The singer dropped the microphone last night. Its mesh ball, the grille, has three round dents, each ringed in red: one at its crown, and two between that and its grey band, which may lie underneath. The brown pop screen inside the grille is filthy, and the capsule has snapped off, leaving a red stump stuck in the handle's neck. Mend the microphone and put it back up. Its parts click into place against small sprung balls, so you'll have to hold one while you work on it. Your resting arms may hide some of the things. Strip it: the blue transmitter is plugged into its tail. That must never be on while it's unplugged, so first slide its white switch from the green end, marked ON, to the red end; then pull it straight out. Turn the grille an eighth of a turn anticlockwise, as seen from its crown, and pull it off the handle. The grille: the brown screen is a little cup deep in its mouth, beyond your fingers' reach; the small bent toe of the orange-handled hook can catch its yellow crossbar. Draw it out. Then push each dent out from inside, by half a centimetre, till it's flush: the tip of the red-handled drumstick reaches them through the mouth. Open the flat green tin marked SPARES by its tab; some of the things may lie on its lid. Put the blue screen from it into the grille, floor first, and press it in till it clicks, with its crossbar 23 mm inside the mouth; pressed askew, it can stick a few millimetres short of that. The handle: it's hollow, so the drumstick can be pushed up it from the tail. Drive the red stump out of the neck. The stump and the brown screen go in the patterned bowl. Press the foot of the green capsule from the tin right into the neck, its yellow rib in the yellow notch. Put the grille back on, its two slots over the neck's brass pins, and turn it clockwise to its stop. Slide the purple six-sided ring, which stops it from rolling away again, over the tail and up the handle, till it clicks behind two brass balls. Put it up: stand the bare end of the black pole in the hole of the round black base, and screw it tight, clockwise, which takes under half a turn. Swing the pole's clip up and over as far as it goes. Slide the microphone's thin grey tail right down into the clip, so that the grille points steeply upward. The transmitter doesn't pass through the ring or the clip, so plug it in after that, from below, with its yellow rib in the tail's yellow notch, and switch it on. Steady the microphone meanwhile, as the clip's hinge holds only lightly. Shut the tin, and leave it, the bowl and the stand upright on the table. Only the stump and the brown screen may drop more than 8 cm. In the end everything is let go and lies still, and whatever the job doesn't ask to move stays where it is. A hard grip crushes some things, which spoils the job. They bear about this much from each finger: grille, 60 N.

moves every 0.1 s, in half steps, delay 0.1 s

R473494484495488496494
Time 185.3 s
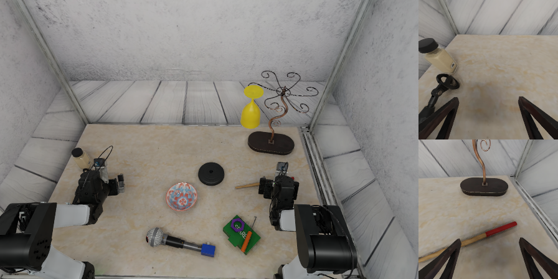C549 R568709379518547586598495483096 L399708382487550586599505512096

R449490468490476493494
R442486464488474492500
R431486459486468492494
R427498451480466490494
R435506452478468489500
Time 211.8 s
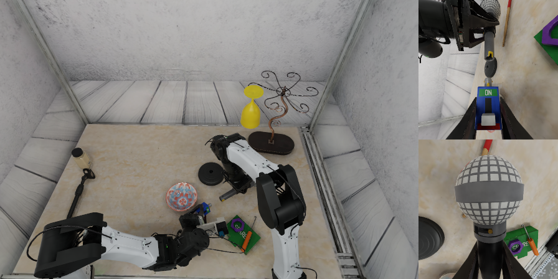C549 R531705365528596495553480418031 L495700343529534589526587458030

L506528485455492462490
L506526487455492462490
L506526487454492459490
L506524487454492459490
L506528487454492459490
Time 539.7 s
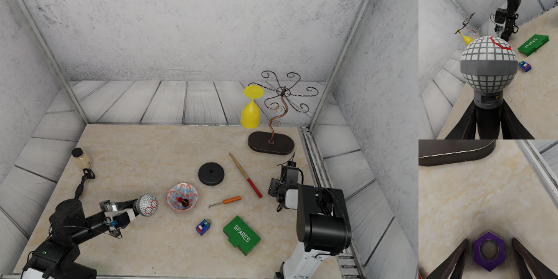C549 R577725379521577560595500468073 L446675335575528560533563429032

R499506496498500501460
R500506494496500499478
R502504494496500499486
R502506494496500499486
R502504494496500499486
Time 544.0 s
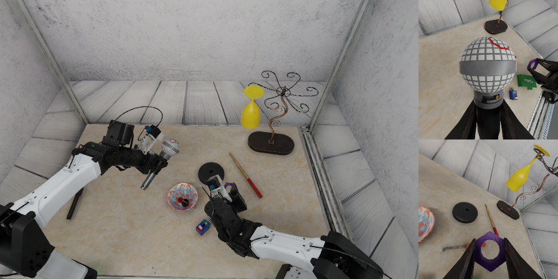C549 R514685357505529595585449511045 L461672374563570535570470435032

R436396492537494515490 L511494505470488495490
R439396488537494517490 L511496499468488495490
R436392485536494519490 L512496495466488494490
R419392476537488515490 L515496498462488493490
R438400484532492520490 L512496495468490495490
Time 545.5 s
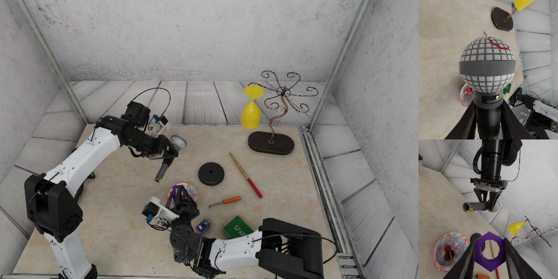C549 R474668344480498598566426512045 L469671379565575514575441470032

R432406463526484518490 L516500480460488494490
R447412468521486521490 L514500479466490496490
R475422478516490523490 L519502472458486494490
R493426488512494529490 L523504463450484494490
R498432491510494530490 L526502455446482492490
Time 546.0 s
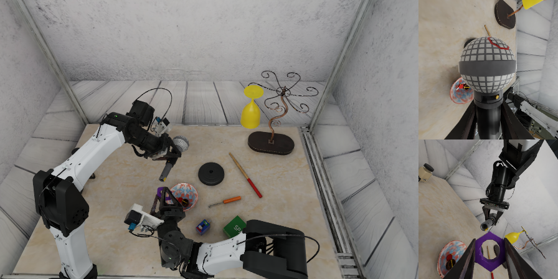C549 R465663340475492596560421509045 L473672378566574506574435486032

R498436491507494531490 L524502453448482493490
R500438492507494531490 L518500453454484495490
R498438491507494531490 L509498457464490496490
R500444492506494529490 L501498461473494498490
R502456492504496522490 L495498459479496500490
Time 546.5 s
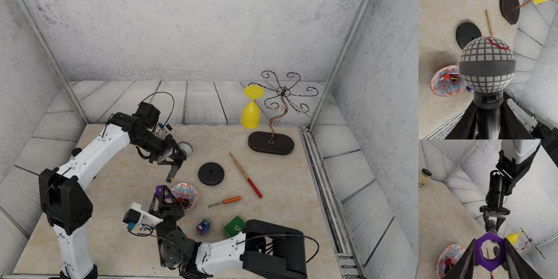C549 R464660339474489596564423508045 L477672374570572498572431505032

R506468495504498516490 L492496458483496501490
R507474496502498513490 L492488456485498500490
R507480498502500509490 L493476458490498497490
R506488500 L494470465495500496490
L494472469
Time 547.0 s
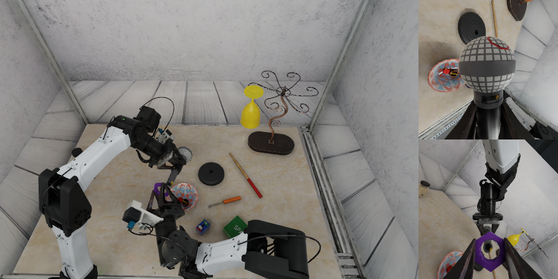C549 R464655339474485595570429508045 L477674371569572494572432510032

L497478476
R500504500 L497482476494500498490
R500504500 L496482478494500498490
R500504500 L496482478494500498490
R500504500 L496484478494500500490
R500504500 L495488482494500500490
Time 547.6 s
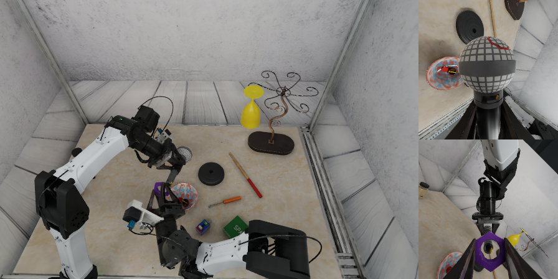C549 R464655338474484595571430508045 L477672369570571494572431510032

R500504500 L497496489
R500504500 L497500495
hold
hold
hold
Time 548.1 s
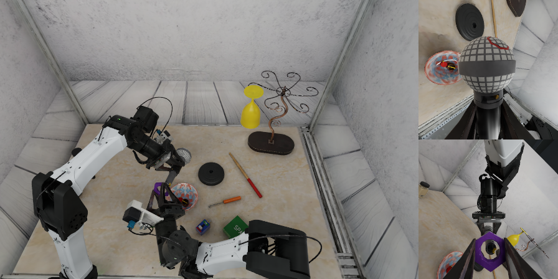C549 R464655338474484595570429508045 L476671367570571492572431512032

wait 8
L502498501
L503494497503502497490
L504492495503504497490
L504490495504506495490
L502488492504506495490
L503486490506508493490
L503488490506508495490
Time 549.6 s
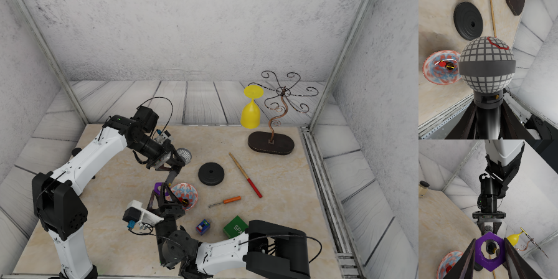C549 R464655338474485595570429508045 L477670366571570491571430511032

L500490492505506497490
L500490494505504497490
L500490494
L500490494
L500490494
L500492494
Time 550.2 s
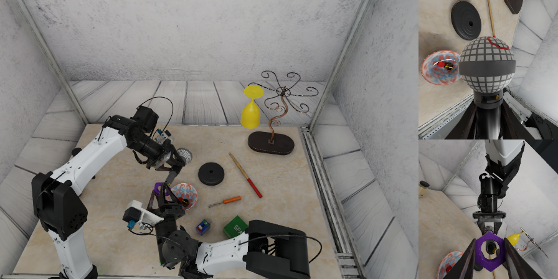C549 R464655338474485595570429508045 L477670366571570491570429509032

L499496496
hold
L501506498
L501508498
L501508498
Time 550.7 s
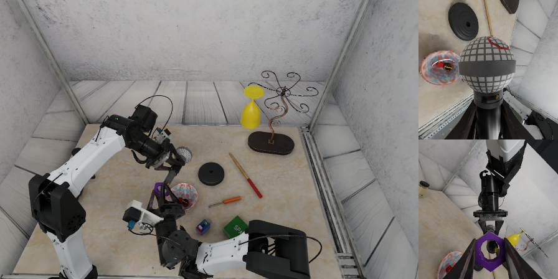C549 R464655338474485595570429508045 L477668366572569492570428507032

L500506500
L500504500
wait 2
L500504500498502501490
L498504499
L497502495
L496498491
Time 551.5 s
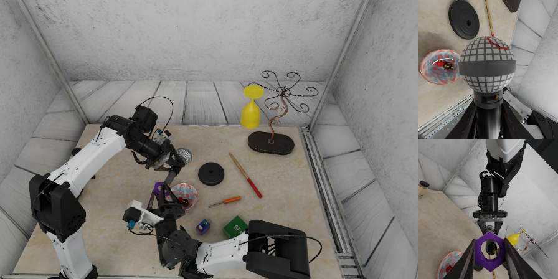C549 R464655338474485595570429508045 L477669365571569491570429507032

L497498489
L496496484
L494492479
L495488482
L495486482
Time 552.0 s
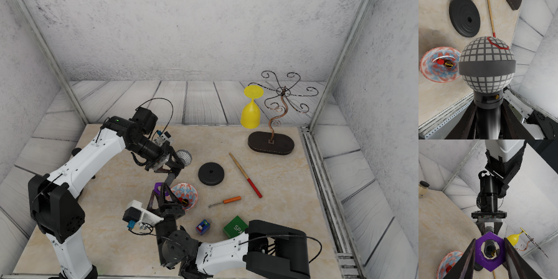C549 R464655338474485595570429508045 L476669363571570490570429508032

L495488482
L495494482
L494494479
L494492479
L495492482
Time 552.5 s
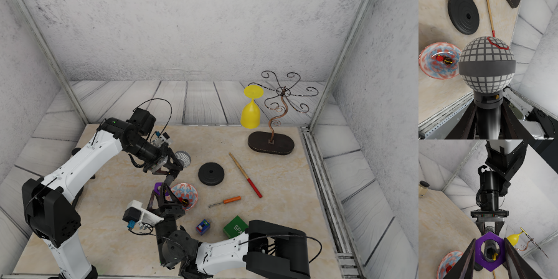C549 R464655338474485595570429508045 L475668360571569490570429507032

L494490484
L495492482
L494494484
L495492482
L495492482
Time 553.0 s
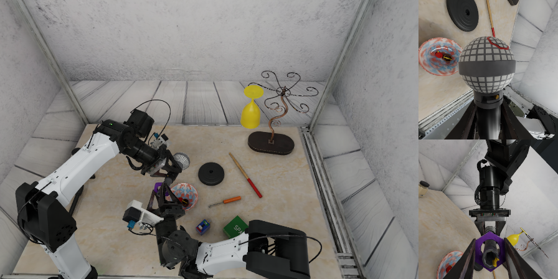C549 R464655338474485595570429508045 L475666358571569490570429506032

L494494484
L494494484
L494494484
L494496484
L494494484
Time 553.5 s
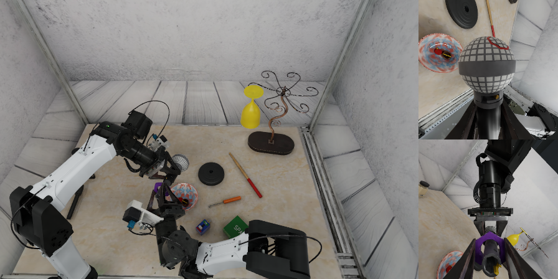C549 R464655338474485595570429508045 L474665355572569490570429505032

L492494483
L492496483
L493496481
L493494481
L494496484
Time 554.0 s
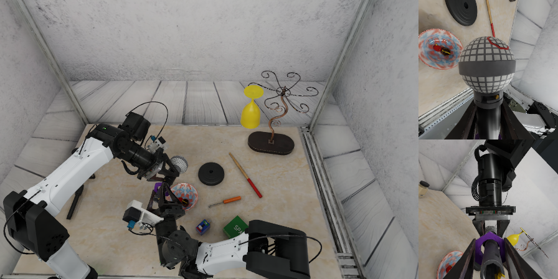C549 R464655338474485595570429508045 L474664352572569490570428505032

L492496483
L493498481495498503490
L494498484497498503490
L492496483
L493496481
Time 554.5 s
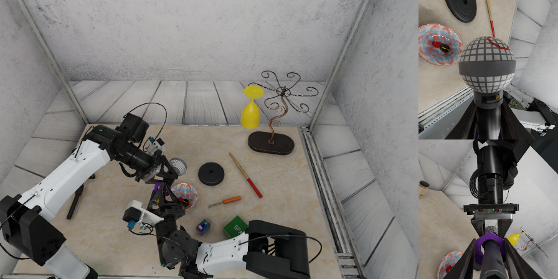C549 R464655338474485595570429508045 L473663349572569490569428505032

L492496483497496503490
L495498488495496503490
R501502504 L496498491
R501502504 L498498491
L498498491
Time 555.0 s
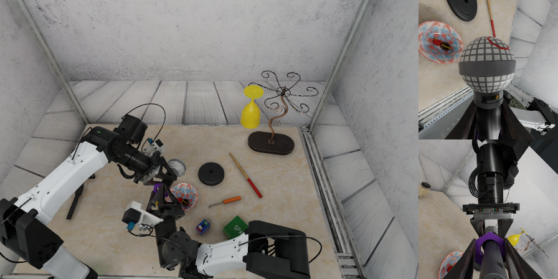C549 R464655338473484595570429508045 L472662348572569490570428505032

L498498493
L498498491
L498498493
L498498493
L500498494
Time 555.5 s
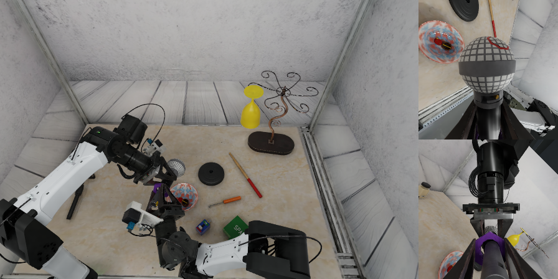C549 R464655338473484595570429508045 L472663348571570491570429507032

L500498494
L500498494
L502498494
R500500500 L500500500500500500490
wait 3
L498502499
L496504501
L496504501
L496504499
L496502499
L496502499
L496502501
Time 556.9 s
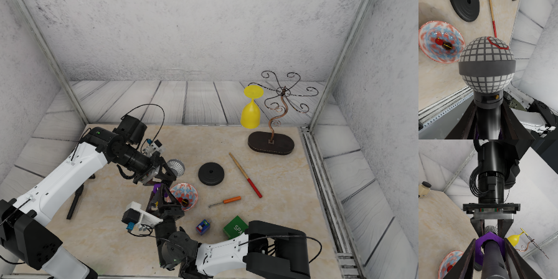C549 R464655338473485595569429508045 L472663348571570491570429507032

hold
hold
hold
hold
hold
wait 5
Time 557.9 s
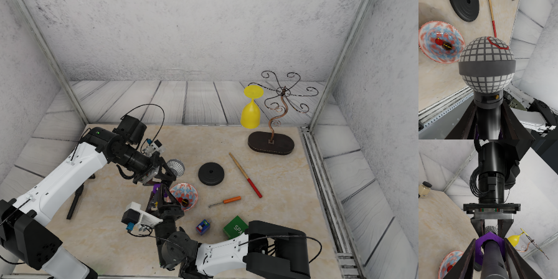C549 R463655338472485595569428509045 L472663348571570491570429506032

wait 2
L499502496498498499490
L496502491
L498500493
hold
L502500509
L503504518506496500490
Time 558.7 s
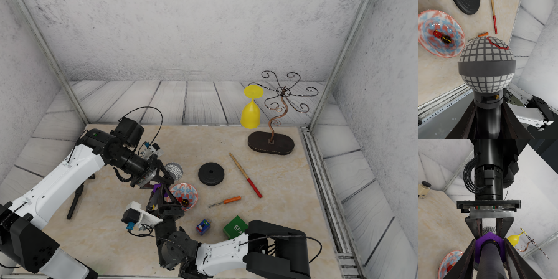C549 R464655338473485595569429508045 L470662345572569488570429509032

L503504518506496500490
L504504516506496500490
L504504516506496502490
R499498498 L502504515506496502490
R497498497 L500504515506496502490
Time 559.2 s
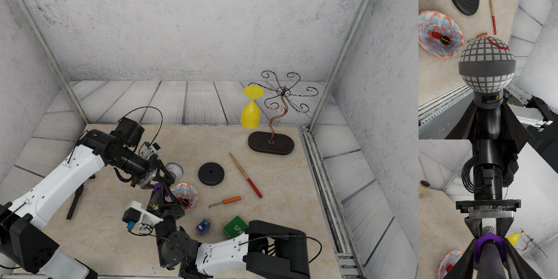C549 R464655338474485595570429508045 L471662345573568489569428509032

R497498497 L499506512
R495498494 L499504510
R495498496 L500504508
R495498496 L500504508
R497498497 L498504508
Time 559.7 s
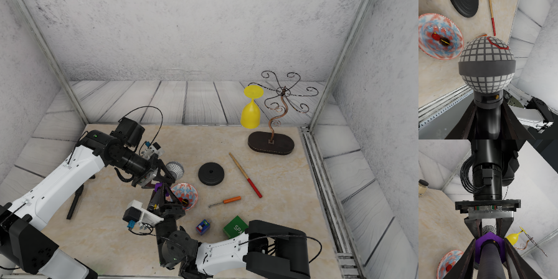C549 R465655338475485596570429507045 L471662346573568491569428509032

R497498497 L498504506
R497498497 L497504503
R497498497 L497504503
R497498497 L499504504
R497498497
R497498497
R497498497
R497498497 L497504497
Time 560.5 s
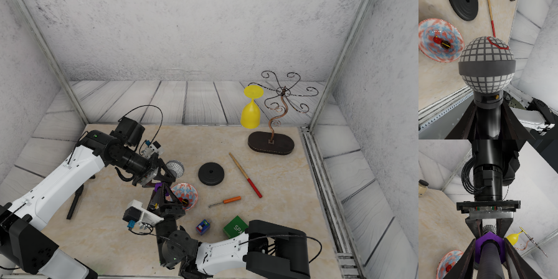C549 R465655339475485596570429507045 L471663347573568492569428507032

L497504497
L499504498
L499502496
L499502496
L498502491
L500500487496502501490
L498500485
L499498483
R506502508500502500490 L499496475494504500490
R513506514498506499490 L499494468490504499490
R512506516498506499490 L499494468490504499490
R514510517499508498490 L501492463488506499490
R518514518497510497490 L500490458486506498490
R519514520497512497490 L499490454484506497490
R522518523495514494490 L498488449482508497490
R526520526495516494490 L499486446480508496490
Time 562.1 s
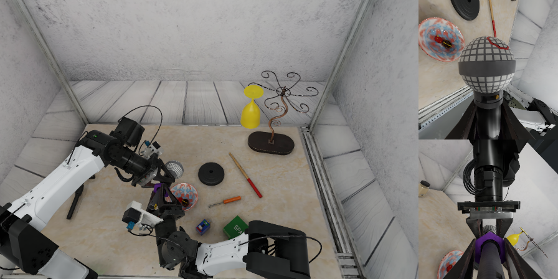C549 R464655338474485595570429508045 L471663346572569492569428508032

R529522529493518494490 L500486442480508496490
R529522527495518494490 L499486446480508496490
R529522527495518494490 L500486450483508495490
R529522527495518494490 L502486451483508495490
R529522527495518494490 L502486451482506497490
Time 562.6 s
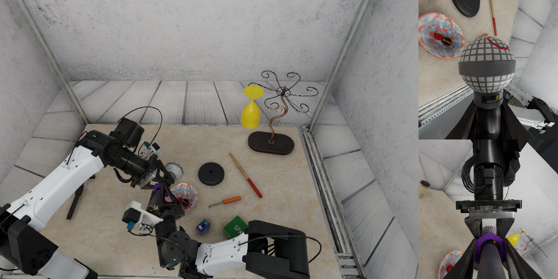C549 R464655338474485595570429508045 L471663345572569491569429508032

R529522527493518494490 L502486451482506497490
R528520527495516494490 L502486451482506497490
R526520524495516494490 L500488452482506497490
R526520524495516494490 L500488452482506497490
R526520524493516494490 L500488450482506497490
R526520524493516494490 L500488450480506496490
R520516518495512494490 L499490462484504497490
R515512513497508497490 L498492470488504499490
R510508509499506498490 L499494477490502499490
R507506506499504498490 L499494481492502500490
R503502503498502499490 L500496487494500500490
R502500501500500500490 L498498493496500499490
R499498496499498502490 L498498499500498500490
R497496495 L499500502
R497496495499498502516
R497496495499498502516
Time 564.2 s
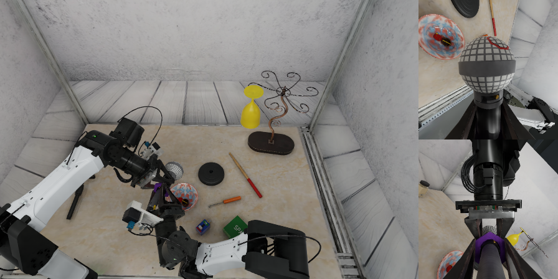C549 R464655338474485595570429508047 L471663345572569491569428508032

R497498495499498502512
R495500494 L504492501
R495500494 L504490501
R495500494 L504492501
R495502494 L504492501
R497500495 L504492501
R497500497 L503492503
L503492503
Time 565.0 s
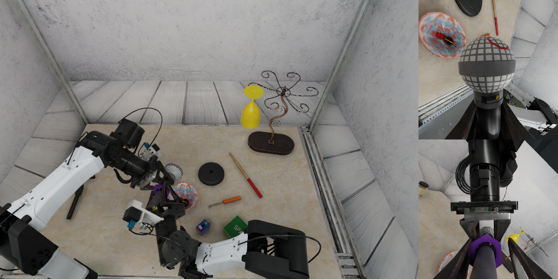C549 R464655339474485595570429507060 L470664345571570490570430509032

L503492503
R499496498 L504492501
R499496498 L503492503
R501496498 L502492501
L502492501
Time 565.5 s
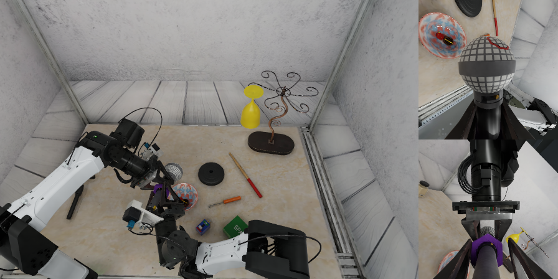C549 R464655339474485595570429508060 L470664345571570491570429509032

L502494501
L502494501
L500496500
hold
hold
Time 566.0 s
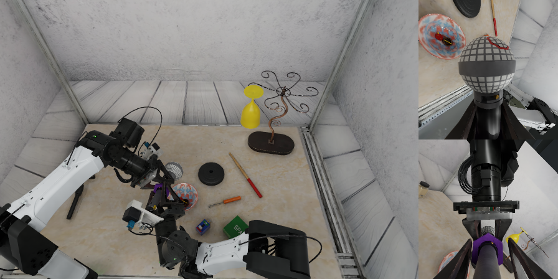C549 R464655338474485595570430508060 L471663345572569491570429509032

hold
L498498508
L495496517
L492496527
L489506530
L481516551492502506490
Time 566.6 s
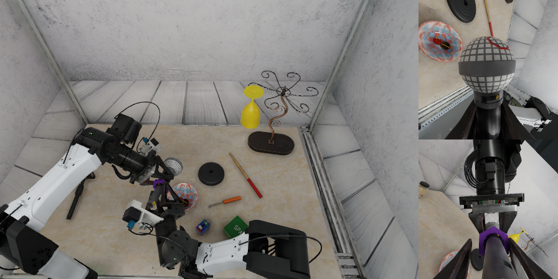C549 R464655338474485595571430508060 L470659348573568494568427506032

L476518566492502506490
L480518555492502506490
L458520536499504510490
L439520522504504514490
L436518521506504514490
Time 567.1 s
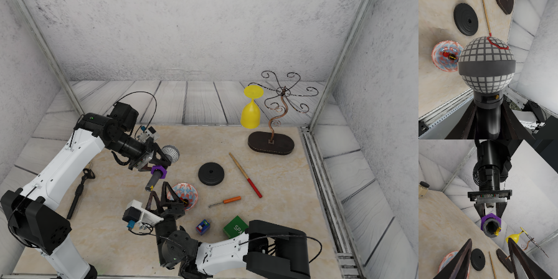C549 R464655338474485595571430508060 L466657359573568496568427505032

L427538522509502519490
L422558519510504524490
L411570518511504526490
L429564508508504523490
L432566503510504522490
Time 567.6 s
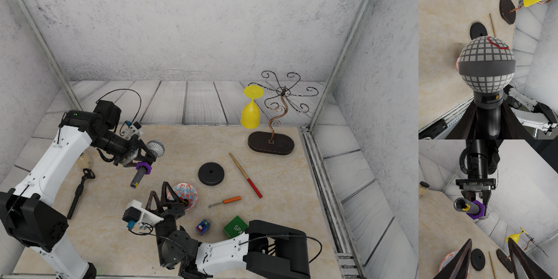C549 R464655338474485595571430508060 L453660364568573503573432500032

L434568499515506521490
L427576501519504520490
L438562507517502520490
L443568508518504518490
L445574509520504518490
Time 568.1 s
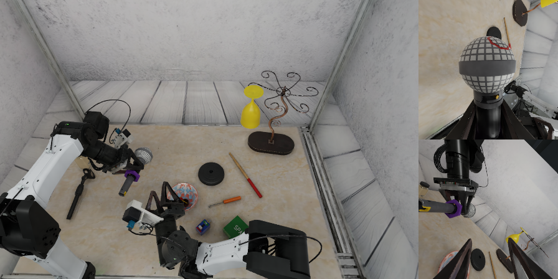C549 R464655338474485595571430508060 L442670364562578509578438494032

L436590506517504520490
L446572507513502519490
L451572511516504517490
L452578507518504518490
L444592500518502518490
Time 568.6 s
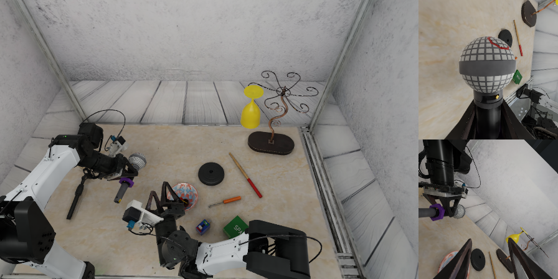C549 R464655338474485595571430508060 L433682365558580516581443488032

L452574500512502516490
L455574505514502517490
L456578508518504518490
L450596500516502517490
L456578500512502516490
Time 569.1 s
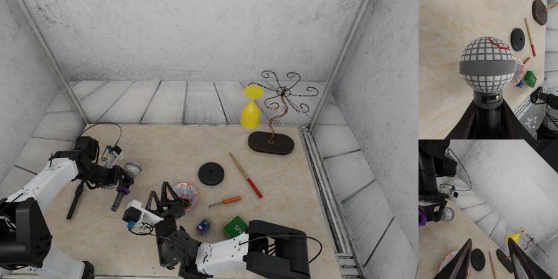C549 R464655338474485595571430508060 L426697364553581523585449483032

L458574502514502517490
L460576507516502517490
L459588498512500516490
L463578498508500515490
L471570500507502512490
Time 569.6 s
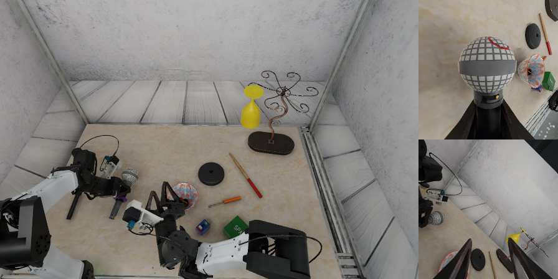C549 R464655338474485595571430508060 L420708364550582529587454480032

L479566502503502511490
L483568495498500508490
L484566489494500507490
L485560487494500507490
L485552487494500507490
